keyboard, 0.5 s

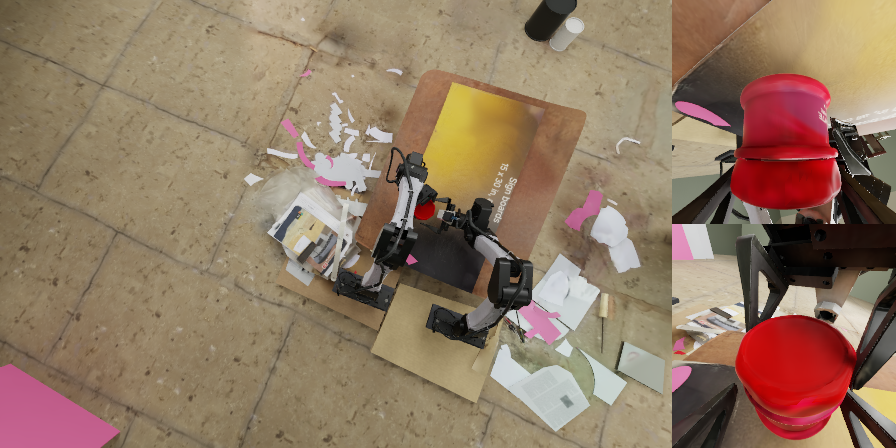R 347 1163 282, -91 23 35, 28 -28 92, 92. L 319 1122 286, 51 82 -26, 74 -26 62, 80. Camera 1239, 0 98 20, 100 0 0

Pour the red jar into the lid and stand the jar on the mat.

R> a12 f3 w5 q2 L> f1 x15
